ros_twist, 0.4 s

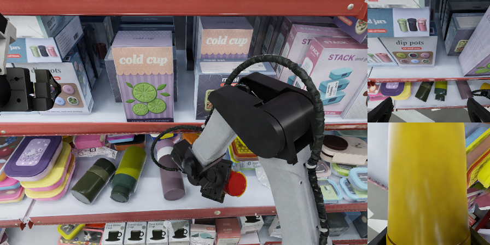R 306 -149 137, 37 -54 -76, 75 -30 58, 80. L 269 271 514, 83 -1 -55, -2 -100 0, 93. Camera -86 3 757, 73 -3 -68, -3 -100 1

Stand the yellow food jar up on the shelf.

right_twist: {linear: {x: -0.010, y: -0.022, z: 0.008}, angular: {x: -0.49, y: 0.38, z: 0.37}}
right_gripper: {position: 0.060}
left_twist: {linear: {x: 0.000, y: 0.000, z: 0.000}, angular: {x: 0.00, y: 0.00, z: 0.00}}
left_gripper: {position: 0.093}
